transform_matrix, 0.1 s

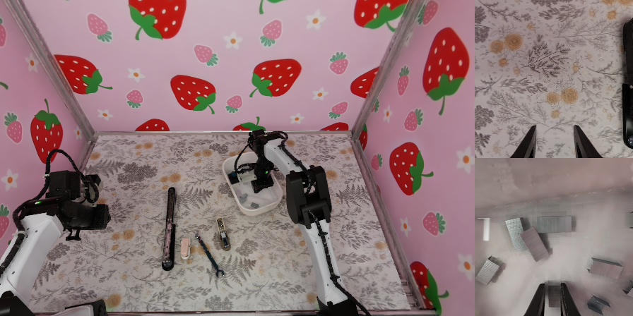R 451 -132 20, -6 17 -98, 98 22 -2, 17. L 270 343 142, 41 0 -91, 1 -100 0, 39. Camera -121 -59 885, 64 0 -77, -1 -100 0
right matrix: -0.211 0.976 -0.062 0.451 0.960 0.219 0.174 -0.132 0.183 -0.022 -0.983 0.020; gripper: 0.017
left matrix: 0.913 0.006 0.408 0.270 0.005 -1.000 0.003 0.343 0.408 0.000 -0.913 0.142; gripper: 0.039

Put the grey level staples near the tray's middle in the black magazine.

right matrix: -0.211 0.975 -0.063 0.452 0.960 0.219 0.173 -0.130 0.183 -0.024 -0.983 0.020; gripper: 0.008
left matrix: 0.913 0.005 0.408 0.270 0.005 -1.000 0.002 0.343 0.408 0.000 -0.913 0.142; gripper: 0.040
